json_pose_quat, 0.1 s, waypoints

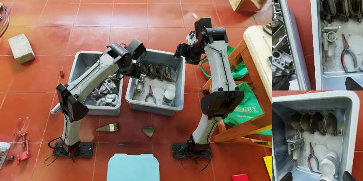R 407 -240 260, 30 29 -91, -14 -93 -34, 71. L 344 20 219, 34 -8 -94, -23 -97 0, 80. Camera -121 -12 903, 47 0 -88, 1 -100 1
{"right": {"position": [0.407, -0.240, 0.260], "rotation": [0.163, -0.972, 0.096, -0.140], "gripper": 0.071}, "left": {"position": [0.344, 0.020, 0.219], "rotation": [0.020, 0.978, -0.113, 0.175], "gripper": 0.080}}

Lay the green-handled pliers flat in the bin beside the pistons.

{"done": true}
